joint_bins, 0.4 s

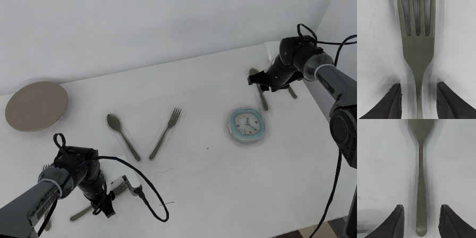R joints -5 121 -93 0 52 2, 471 -338 68, 25 -4 -97, -15 -99 1, 27. L joints -24 105 -58 -3 47 47, 287 171 14, -1 0 -100, -94 -33 1, 27. Camera 13 44 770, 51 -13 -85, -25 -97 0

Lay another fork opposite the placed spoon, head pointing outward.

128 128 128 128 128 128 77 127 125 123 129 136 126 0
